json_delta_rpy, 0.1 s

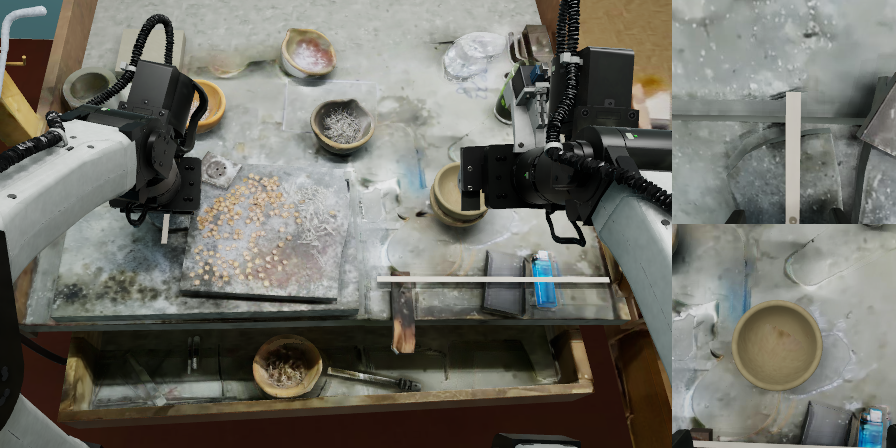R 330 -237 165, 49 3 -87, 4 -100 -1, 94. L 366 184 60, 32 14 -94, 3 -99 -14, 40. Camera -3 -1 703, 45 -6 -89, -3 -100 6

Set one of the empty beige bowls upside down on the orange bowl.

{"right": {"position": {"x": -1.1, "y": 3.6, "z": -12.4}}, "left": {"position": {"x": -0.6, "y": 2.4, "z": 12.2}, "rotation": {"roll": -0.4, "pitch": -0.6, "yaw": -0.3}, "grip": 0.87}}
